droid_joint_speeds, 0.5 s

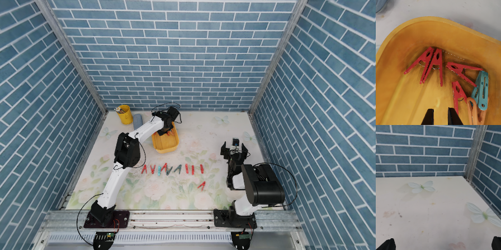R joints 1 89 10 71 13 -4, 359 -341 128, 97 -22 -13, -20 -97 11, 92. L joints -31 144 132 -62 -27 -67, 507 91 71, 44 26 -86, 62 -78 8, 15. Camera -127 -67 879, 64 -1 -77, 0 -100 1

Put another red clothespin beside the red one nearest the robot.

[0.00, 0.00, 0.00, 0.00, 0.00, 0.00, 0.00, 0.05, 0.08, -0.04, 0.17, 0.01, 0.06, 0.82]
